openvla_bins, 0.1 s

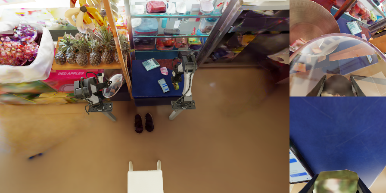R 327 -152 1518, 0 37 93, 98 -16 6, 53. L -335 -135 1336, 55 -39 74, 79 -4 -61, 40. Camera 1498, 0 -33 -94

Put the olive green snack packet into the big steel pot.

128 127 127 128 128 128 133 128 128 128 128 128 128 0
